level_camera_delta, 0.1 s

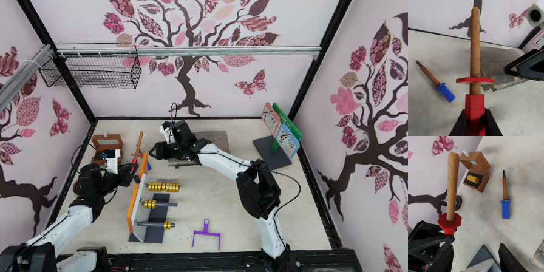R -193 706 500, -82 53 22, 56 67 48, 54. L -284 732 452, 48 33 81, 85 -40 -35, 20. Camera 889, 0 77 64, 100 0 0

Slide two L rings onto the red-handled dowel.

R536483484523482493501 L518510498496526508480
